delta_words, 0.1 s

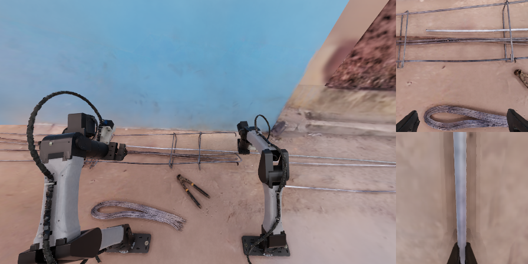R 305 817 534, 13 98 14, -6 15 -99, 8. L -333 528 336, 0 88 48, 100 2 -4, 93. Camera 828, 2 76 65, 100 -2 0

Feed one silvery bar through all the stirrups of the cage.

R left 4 up 2 away 2 tipaway 1 cw 2 tipleft 1 close 8 L right 0
